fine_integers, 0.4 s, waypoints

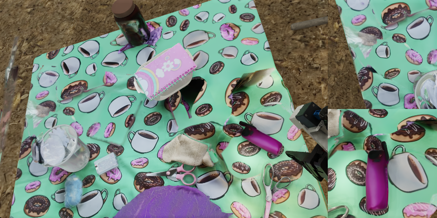R 275 -230 88, 43 73 -54, 86 -51 -1, 61. L 278 449 310, 47 1 -88, -1 -100 -1, 93. Camera -1 -204 724, 45 35 -82, 17 -94 -30
27487,-23017,8757,-20847,-11825,-11425,6144,27807,44873,31006,-30401,124,-7542,9320

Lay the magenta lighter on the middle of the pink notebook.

29685,-17767,4160,-20803,-11959,-11035,6242,27800,44869,31005,-30403,123,-7540,9320
